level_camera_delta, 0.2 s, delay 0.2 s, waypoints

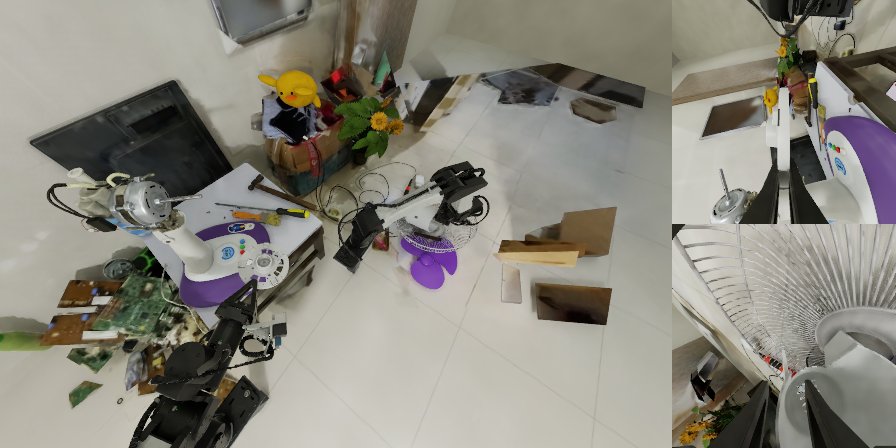R 519 893 577, 7 78 62, -39 59 -70, 38. L -197 511 122, 23 16 96, -21 97 -11, 9. Camera 700, 0 87 49, 100 0 0

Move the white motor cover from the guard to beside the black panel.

R503501501496500498501 L500501500500499500491
